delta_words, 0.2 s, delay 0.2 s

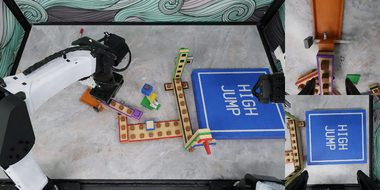R 337 462 247, 0 91 42, 100 0 -1, 82. L -112 621 310, 2 100 1, 45 -2 89, 51. Camera 717, 0 89 45, 100 0 0

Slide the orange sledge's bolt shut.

R right 0 open 1 L left 24 down 8 away 20 tipnear 1 cw 1 tipleft 1 open 1
